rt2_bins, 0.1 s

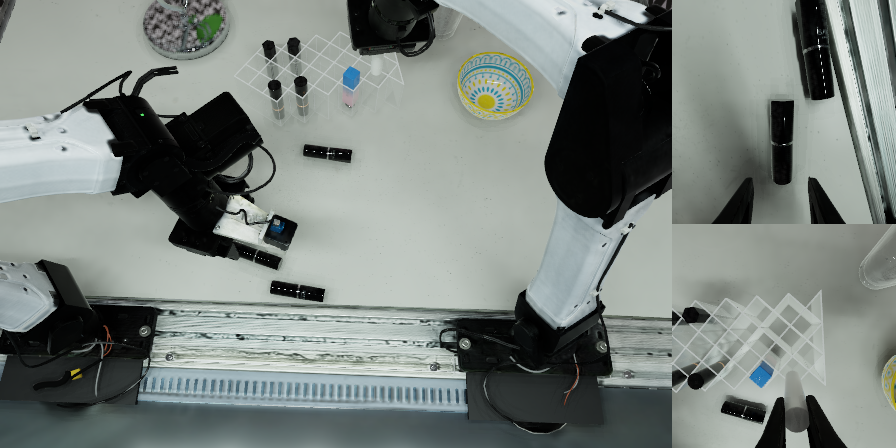R 381 -88 145, 37 7 -92, 18 -98 -1, 16. L 119 97 52, -8 -24 -97, -95 31 0, 40. Camera -118 -41 699, 38 1 -92, 4 -100 1

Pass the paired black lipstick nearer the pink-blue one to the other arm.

0 128 128 128 128 128 128 254 128 128 128 128 128 128 144
